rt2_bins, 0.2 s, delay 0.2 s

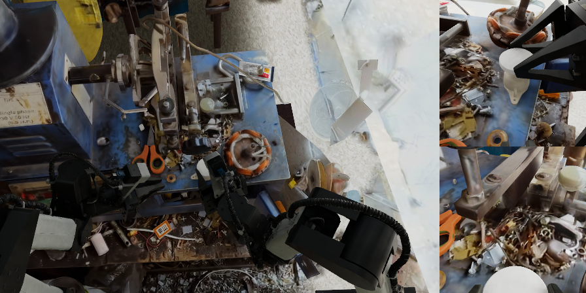R 302 18 46, 85 44 -29, 46 -89 0, 44. L 266 129 55, 36 -88 -32, -92 -38 1, 11. Camera -10 6 904, 39 -2 -92, -3 -100 1

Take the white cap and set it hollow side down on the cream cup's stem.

0 128 128 129 128 128 128 150 128 128 128 128 128 128 224
